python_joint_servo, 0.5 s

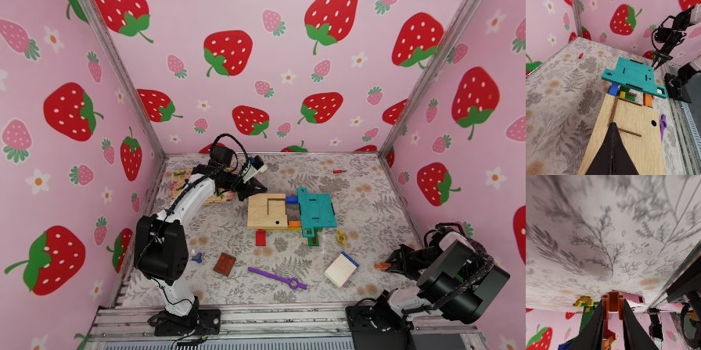R joints -48 84 43 -65 -21 53, 147 -378 53, 10 44 -89, -97 26 1, 24. L joints -16 102 86 -42 53 38, 365 61 228, 8 -86 -50, -96 -21 20, 0. Camera -107 71 893, 63 -1 -78, -2 -100 0
right.servo_j([-0.837, 1.461, 0.748, -1.140, -0.369, 0.934])
right.gripper.move(0.024)
left.servo_j([-0.285, 1.780, 1.502, -0.725, 0.930, 0.665])
left.gripper.move(0.000)

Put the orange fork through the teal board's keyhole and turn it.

right.servo_j([-0.839, 1.451, 0.766, -1.163, -0.361, 0.931])
right.gripper.move(0.000)
